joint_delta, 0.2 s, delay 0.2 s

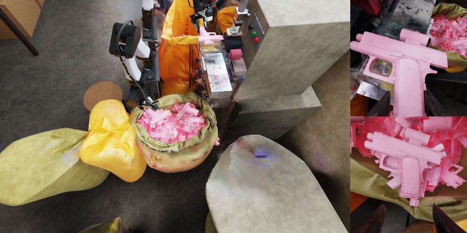R joints -109 118 23 6 -10 -62, -32 -354 -192, 17 -7 -98, -73 -68 -7, 64. L joints -20 92 65 -38 32 43, 319 -38 74, 17 -61 -77, -95 -32 5, 46. Camera 91 -946 811, 3 45 -89, 100 -8 0

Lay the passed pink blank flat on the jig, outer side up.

R504520504512522500499 L509507473535493522472
